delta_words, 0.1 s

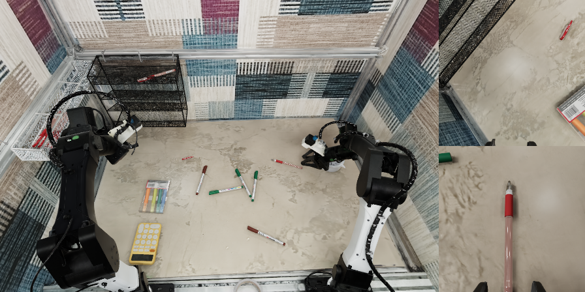R 344 818 584, -69 67 26, 35 1 93, 32. L -317 607 503, 15 74 66, 66 42 -62, 23. Camera 880, -1 78 63, 100 1 0

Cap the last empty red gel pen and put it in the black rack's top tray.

R open 1 L right 19 down 32 away 19 tipnear 2 cw 6 tipright 4 open 1
